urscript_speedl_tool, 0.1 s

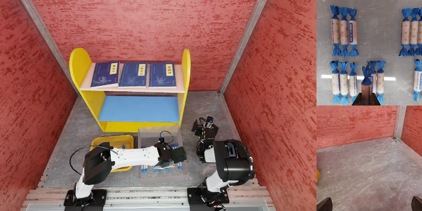R 275 772 494, 20 23 95, 98 5 -22, 93. L 22 825 282, 2 95 32, 100 -4 8, 11. Camera 887, -1 77 63, 100 1 0

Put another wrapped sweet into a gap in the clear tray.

speedl(in_tool([0.000, 0.000, 0.000, 0.00, 0.00, 0.00]), a=5) # right
rq_move(0) # right
speedl(in_tool([-0.010, -0.001, 0.025, 0.00, 0.00, 0.00]), a=5) # left
rq_move(237) # left
